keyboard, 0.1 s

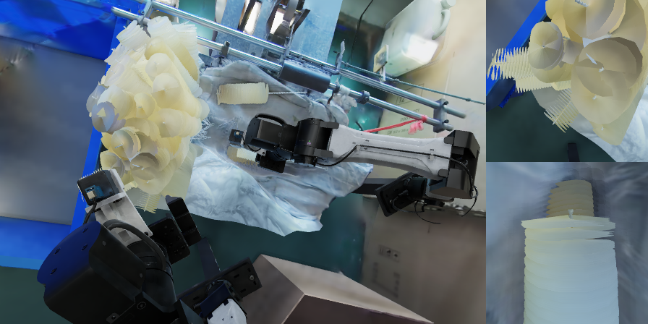R 206 747 61, -14 99 -6, 28 9 96, 28. L -61 449 -59, -18 90 40, 90 -1 43, 95. Camera 754, 20 98 5, 98 -20 0

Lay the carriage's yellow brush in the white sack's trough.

R> f6 x28
